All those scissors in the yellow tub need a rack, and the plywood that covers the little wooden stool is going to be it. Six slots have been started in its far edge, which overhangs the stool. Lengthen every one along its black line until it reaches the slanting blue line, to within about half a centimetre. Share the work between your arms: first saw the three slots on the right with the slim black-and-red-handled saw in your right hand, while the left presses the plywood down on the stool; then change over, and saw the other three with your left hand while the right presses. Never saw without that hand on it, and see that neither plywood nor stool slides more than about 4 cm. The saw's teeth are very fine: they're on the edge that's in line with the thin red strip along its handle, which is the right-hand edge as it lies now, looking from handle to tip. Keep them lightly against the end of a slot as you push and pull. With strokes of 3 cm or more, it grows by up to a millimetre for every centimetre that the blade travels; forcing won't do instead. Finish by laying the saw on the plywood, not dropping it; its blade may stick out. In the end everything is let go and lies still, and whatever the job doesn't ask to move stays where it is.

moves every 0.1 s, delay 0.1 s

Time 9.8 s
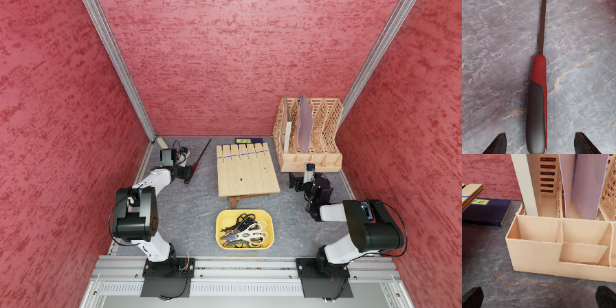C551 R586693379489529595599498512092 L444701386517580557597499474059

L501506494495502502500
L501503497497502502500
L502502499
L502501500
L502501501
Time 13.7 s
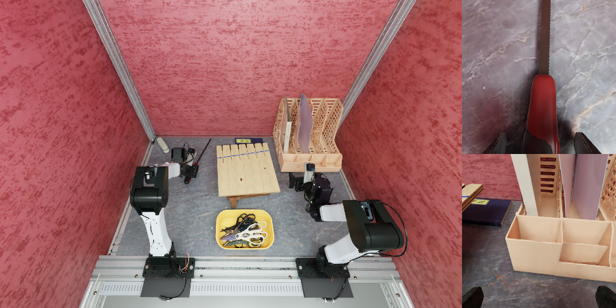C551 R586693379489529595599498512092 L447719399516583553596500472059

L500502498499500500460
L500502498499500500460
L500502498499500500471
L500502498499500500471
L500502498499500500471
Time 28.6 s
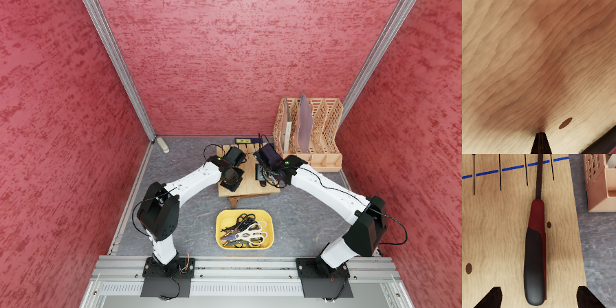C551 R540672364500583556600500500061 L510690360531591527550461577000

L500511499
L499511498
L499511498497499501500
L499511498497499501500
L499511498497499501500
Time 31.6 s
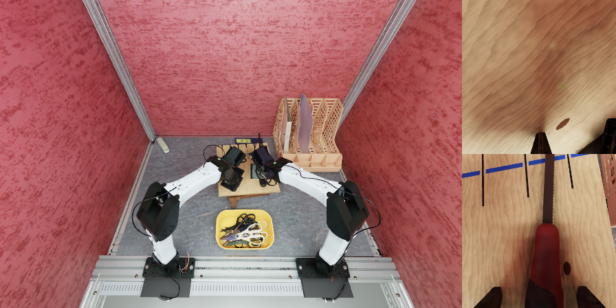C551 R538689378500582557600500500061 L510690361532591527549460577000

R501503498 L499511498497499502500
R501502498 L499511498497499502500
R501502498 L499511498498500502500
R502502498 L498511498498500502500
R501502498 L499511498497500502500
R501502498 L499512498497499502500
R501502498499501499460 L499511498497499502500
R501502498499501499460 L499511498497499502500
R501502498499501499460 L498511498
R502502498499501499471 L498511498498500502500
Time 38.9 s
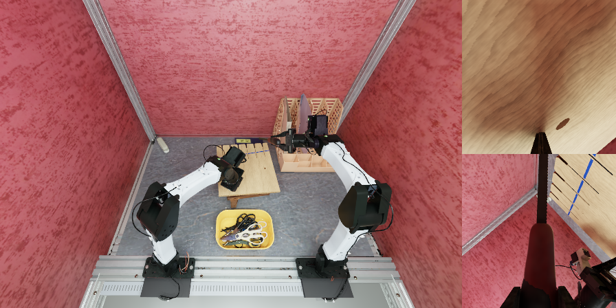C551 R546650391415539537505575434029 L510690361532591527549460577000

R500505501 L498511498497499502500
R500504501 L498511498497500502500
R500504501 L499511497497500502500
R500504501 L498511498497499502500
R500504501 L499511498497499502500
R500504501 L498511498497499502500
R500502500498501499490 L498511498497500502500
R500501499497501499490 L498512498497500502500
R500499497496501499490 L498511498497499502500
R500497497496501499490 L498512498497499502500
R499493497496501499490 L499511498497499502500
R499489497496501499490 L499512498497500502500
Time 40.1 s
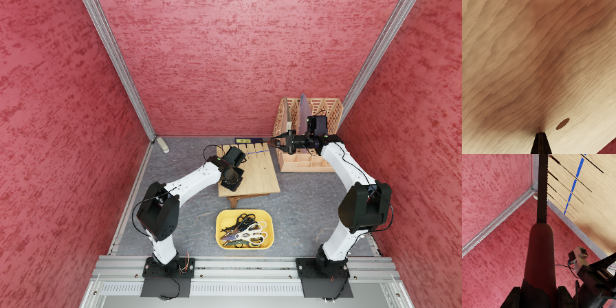C551 R546651390416541535506572431029 L510690361532591527549460577000

R499483494495501499490 L498511498498500502500
R500481491494501499490 L498511498497500502500
R500483492490501498490 L499511498497499502500
R500486493487501498490 L499511498497499502500
R500485491487501498490 L498511498497499502500
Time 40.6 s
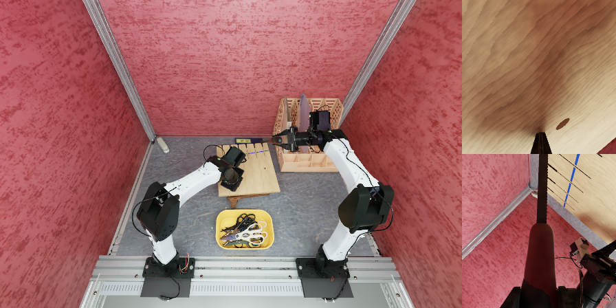C551 R546645388416543533506568427029 L510690361532591527549460577000

R501487486486501498490 L498512498497500502500
R500499490488501498490 L498511498497500502500
R500509498490501498490 L499511498497500502500
R499521506492501498490 L499511497497499502500
R499525511494501499490 L498511498497499502500
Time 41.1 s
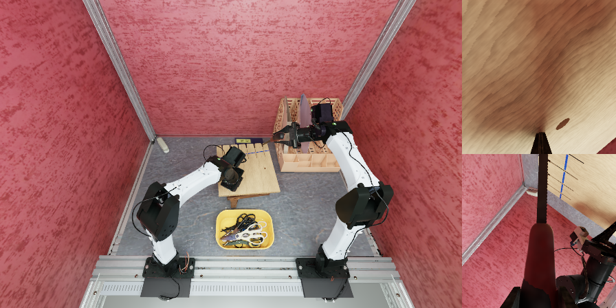C551 R546642386417547528507559420029 L510690361532591527549460577000

R498524513496501499490 L498511498497499502500
R498524512497501499490 L499511497497500502500
R498525513497501499490 L499511498497500502500
R498527514497501499490 L499511498498500502500
R498527514497501499490 L499511498497499502500
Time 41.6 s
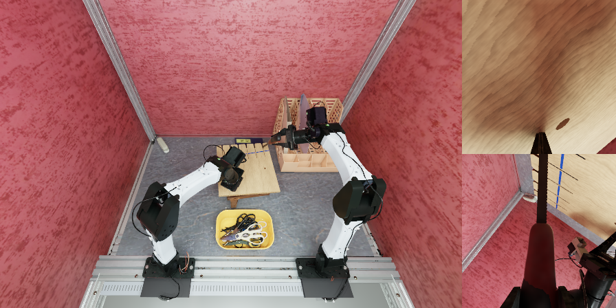C551 R546650391417548528507558419029 L510690361532591527549460577000

R498527514496501499490 L499511498497499502500
R499509503497501499490 L499511498497499502500
R500491492 L498511498498500502500
R500475482 L499511498498500502500
R501464476 L498511498497500502500
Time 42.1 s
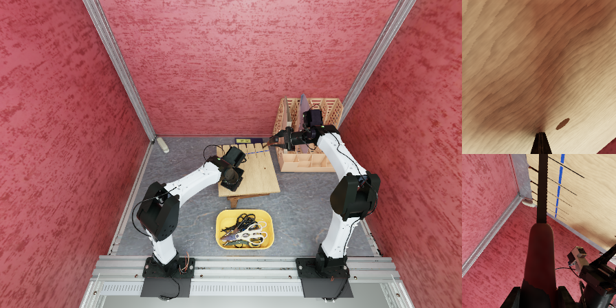C551 R546655393417549527507557418029 L510690361532591527549460577000

R502453470 L499511498497499502500
R502448466 L498511498497499502500
R501465476 L499511498497499502500
R500486487 L499511498498500502500
R499505497497501500490 L498511498498500502500
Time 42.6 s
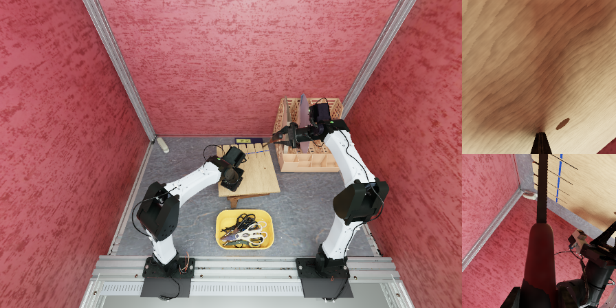C551 R546643387417549527507557418029 L510690361532591527549460577000

R498514503497501500490 L498511498497500502500
R498518507497500500490 L498511498497499502500
R498520510497500500490 L498511498497499502500
R498523512497500500490 L498511498497499502500
R497526513497500500490 L498512498497499502500
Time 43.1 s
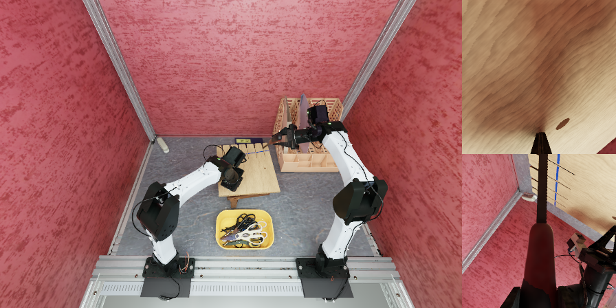C551 R546647389417549527507556418029 L510690361532591527549460577000

R497526512497500500490 L499512497497500502500
R497526512497500500490 L498511498497500502500
R498507501 L498511498497500502500
R498490491 L499511498497499502500
R499474482 L498511498497499502500
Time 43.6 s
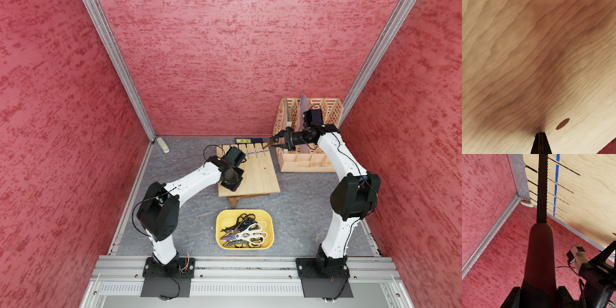C551 R546654393417549526507555417029 L510690361532591527549460577000

R500462476 L498512497497499502500
R501453471 L499511498497500502500
R501448467 L498511498497500502500
R500465475 L498511498497500502500
R499484485498500500490 L498511498497499502500
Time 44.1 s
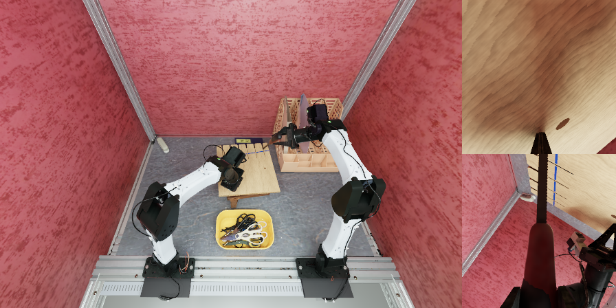C551 R546645388417550526507554416029 L510690361532591527549460577000

R498503495497500500490 L499511497497499502500
R498512501496500500490 L499511497497499502500
R498518505496500500490 L498511498498500502500
R498522507496500500490 L498511498497500502500
R497527510497500500490 L498511498497500502500
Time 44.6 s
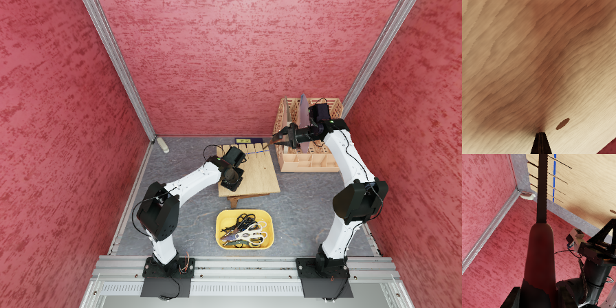C551 R546645387417550526507554416029 L510690361532591527549460577000

R497528511497500500490 L498511498497499502500
R497521508 L498511498497499502500
R497517507 L499511498497499502500
R498515506 L498511498497499502500
R498515506497501500490 L498511498497500502500
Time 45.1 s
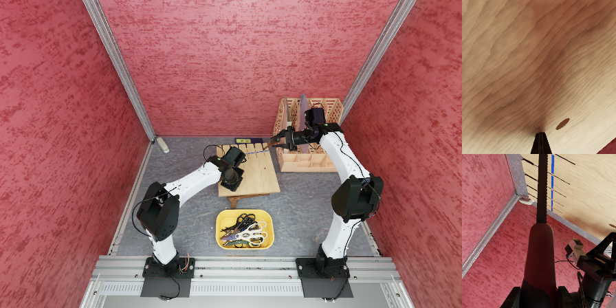C551 R546652390417550525507554416029 L510690361532591527549460577000

R498516506497500500490 L498512498497500502500
R497514504496500500490 L498511498497499502500
R498511505498500500490 L499511497497499502500
R497508505 L498511498497499502500
R498504505501500500490 L498512497497500502500
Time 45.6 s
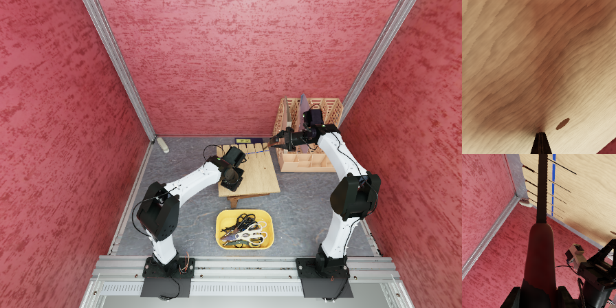C551 R546655392417550526507554416029 L510690361532591527549460577000

R497502505503500500490 L498511498498500502500
R498501504 L498512497497500502500
R498501503 L498512498497499502500
R498499502 L499511498497499502500
R498499501 L498512497497499502500
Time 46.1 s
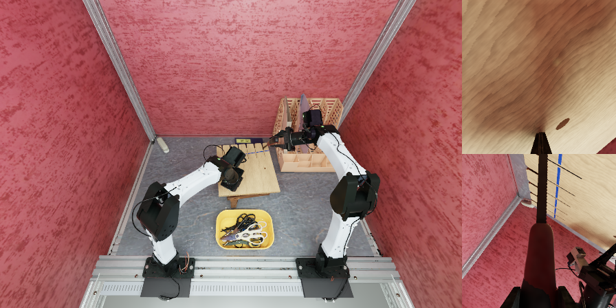C551 R546655394417549527507557418029 L510690361532591527549460577000

L498511498497499502500
L498511498498500502500
L498512498497500502500
L498511498497500502500
L499511497497499502500
L499511497497499502500
L498511498497499502500
L498511498498500502500
L499511498497500502500
R500491495 L498511498497500502500
R501483489 L499511497497499502500
R501474483499500500490 L499512497497499502500
R502467477 L498512498497499502500
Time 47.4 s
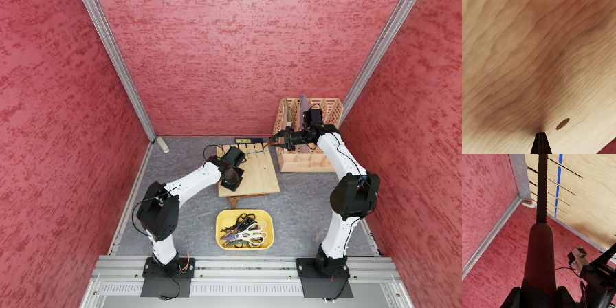C551 R546654393417549527506555417029 L510690361532591527549460577000

R502461473498500500490 L498511498498500502500
R502457470 L498512497497500502500
R502458470498500500490 L498512497497499502500
R502462470 L498512498497499502500
R501480479497500500490 L498511498497499502500
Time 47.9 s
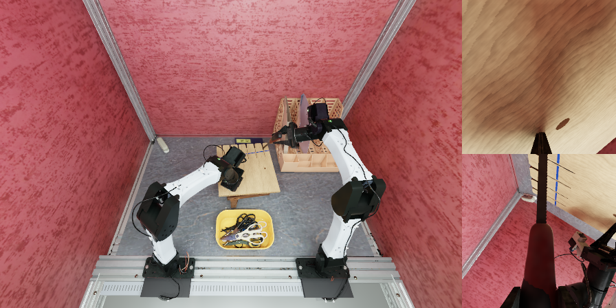C551 R546644388418550526506554416029 L510690361532591527549460577000

R500497488497500500490 L498511498497500502500
R500509495 L498512497497500502500
R499516500 L499511497497499502500
R499520503 L499511498497499502500
R499521505 L498511498497499502500
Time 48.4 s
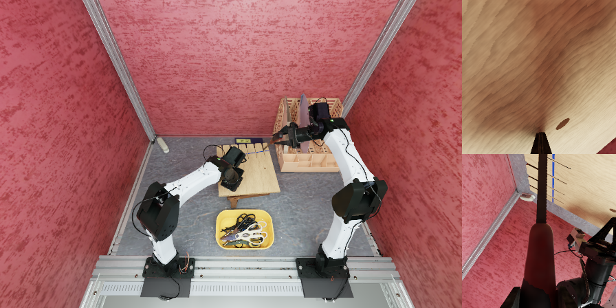C551 R546645387418551525506552415029 L510690361532591527549460577000

R498522507 L498511498498500502500
R498523508 L498511498498500502500
R498519507 L498512498497499502500
R498519507 L498511498497499502500
R498518506 L498512497497499502500
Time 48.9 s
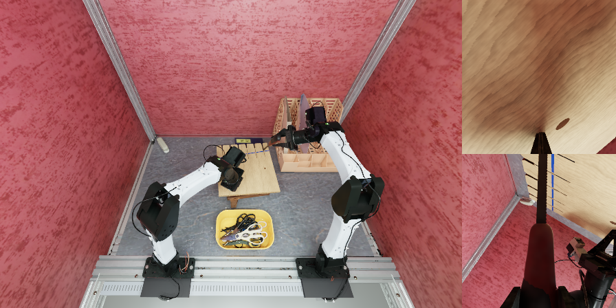C551 R546651390418551526506553415029 L510690361532591527549460577000

R499518505 L498511498497500502500
R499518504 L498511498497500502500
R499515502 L498511498497500502500
R499512503499499500490 L498511498497499502500
R499509504501499500490 L498511498497499502500
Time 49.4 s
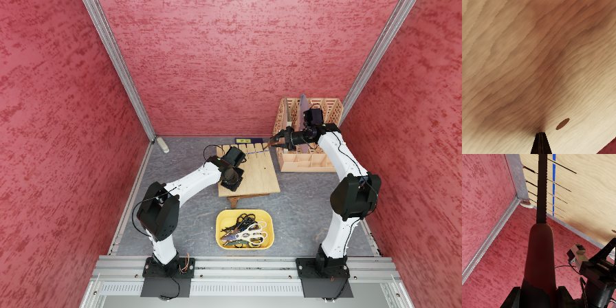C551 R546654392418551526506553415029 L510690361532591527549460577000

R499506504503499500490 L498511498497499502500
R499503504505499501490 L498512497497500502500
R499503502504499501490 L498511497497500502500
R499503500 L498511498497499502500
L498511497497499502500
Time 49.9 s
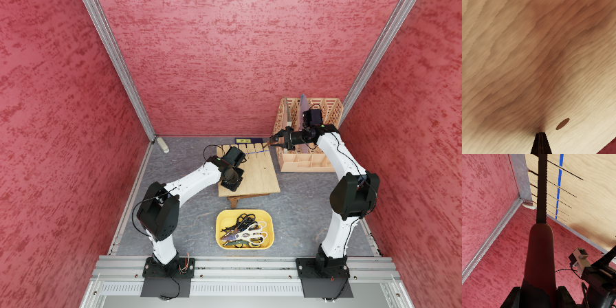C551 R546655394418549528505556417029 L510690361532591527549460577000

R499501498 L498511498497499502500
R499501497 L498511498497500502500
R499501496 L498511498498500502500
R499501496 L498511498497499502500
R499499497 L498512497497499502500
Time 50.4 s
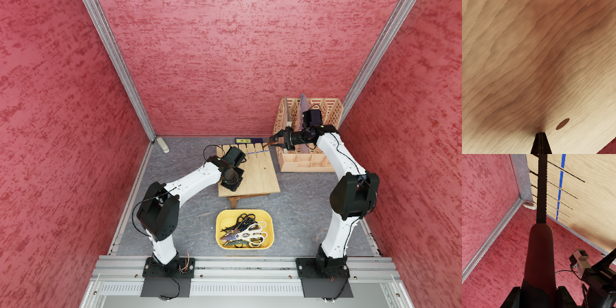C551 R546656395418549528505556417029 L510690361532591527549460577000

R499496497 L498512497497499502500
R499495498 L498511498497500502500
R499495498 L498511498497500502500
R499495498 L498511497497500502500
R499495498 L498512497497499502500
R500487492 L498511498497499502500
R501479486499499500490 L498511497497499502500
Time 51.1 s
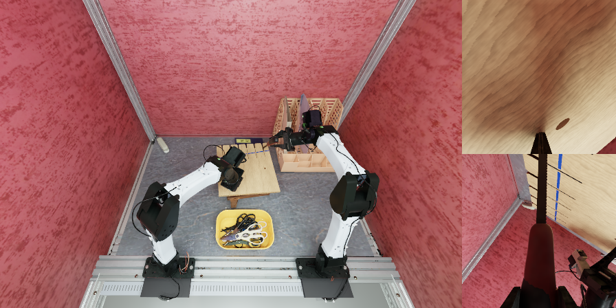C551 R546656394417549528506556417029 L510690361532591527549460577000

R501471480 L498511498497500502500
R502465477497500500490 L498512497497500502500
R502463477497500500490 L499511498497500502500
R502465476496500500490 L498511498497499502500
R502470477495500500490 L498511498497499502500
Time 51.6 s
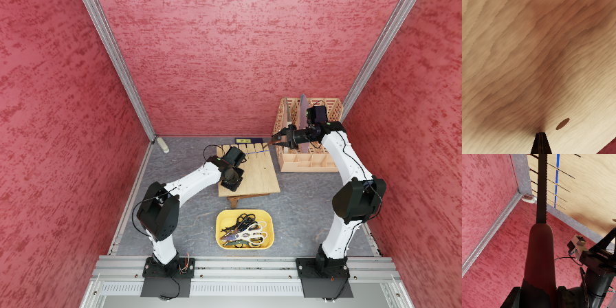C551 R546645388417549527506556417029 L510690361532591527549460577000

R502475478494500499490 L499511497497499502500
R501491487495500499490 L498511497497500502500
R501506495496500499490 L498511498498500502500
R500519503496500500490 L498511497497500502500
R499525508497500500490 L499512497497499502500
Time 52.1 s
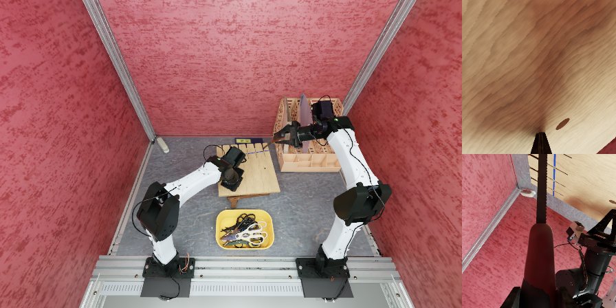C551 R547640384417550525507553416029 L510690361532591527549460577000

R499525512 L498511498497499502500
R499525514 L498511498497499502500
R499526516 L498511497497500502500
R499528517 L498512497497500502500
R499525515 L498511497497500502500
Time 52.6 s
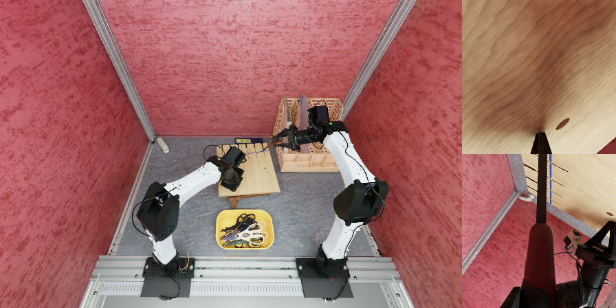C551 R546646386417550526507554416029 L510690361532591527549460577000

R499527515496501500490 L498511498497499502500
R499527514496501500490 L498511498497499502500
R499527513496501500490 L498511498497499502500
R499526513495501500490 L498511498497500502500
R499522514496501500490 L498511498497500502500
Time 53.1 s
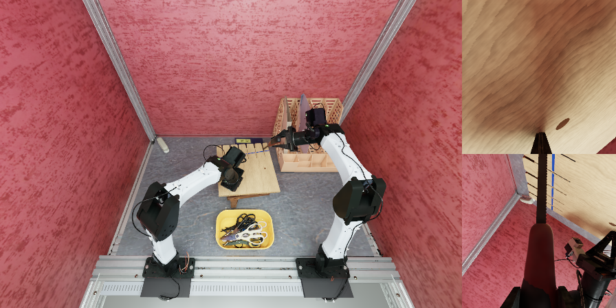C551 R546651389417550526507555417029 L510690361532591527549460577000

R499519515498501500490 L498511498497499502500
R499517513 L498511497497499502500
R499513512499501500490 L498511498497499502500
R499512512500501500490 L498511497497500502500
R499513510 L498511497497500502500
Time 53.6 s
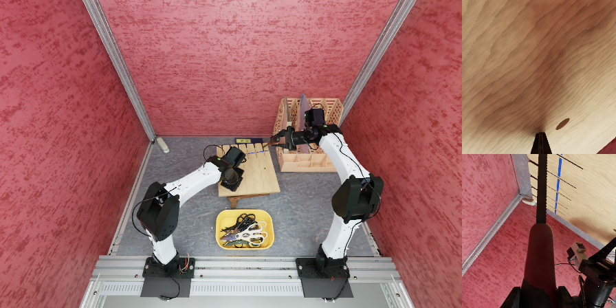C551 R546652391417548528507558419029 L510690361532591527549460577000

R500514509 L498511497497500502500
R500515507497501500490 L498511497497499502500
R500515506496501500490 L499511498497499502500
R500515506496501500490 L498511497497499502500
R500513505496501500490 L498511498497500502500
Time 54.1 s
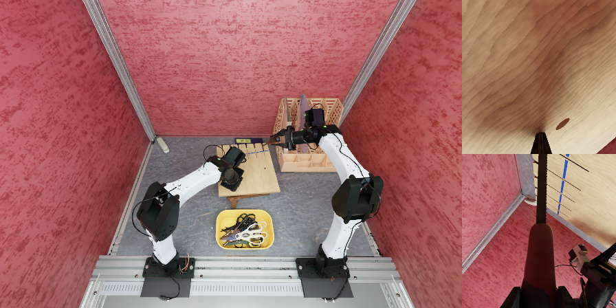C551 R546652393417548529506560420029 L510690361532591527549460577000

R500513505496501500490 L498511498497500502500
R500512504496501499490 L498511497497500502500
R500507502 L499511497497499502500
R500502501 L499511498497499502500
L498512498497499502500
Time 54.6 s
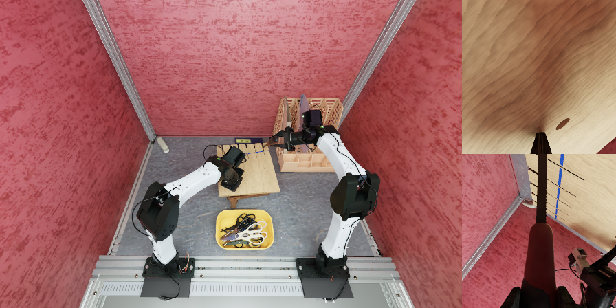C551 R546655394417549528506557418029 L510690361532591527549460577000

L498511498498500502500
L498511498498500502500
L498511497497500502500
R500498500 L498512497497499502500
R500497500 L498512497497499502500
R500497501 L498511497497499502500
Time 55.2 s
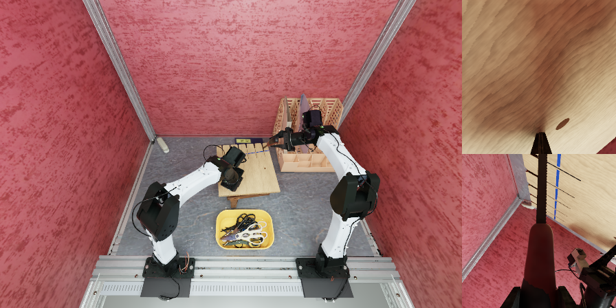C551 R546656394418550527506556417029 L510690361532591527549460577000

R500497501 L498512497497500502500
R500498500 L498511498497500502500
L498511498497500502500
L498511497497499502500
L499511497497499502500
R501487491505499501490 L498512498497499502500
R501472481510499501490 L498512497497500502500
R501474484515499502490 L498511497497500502500
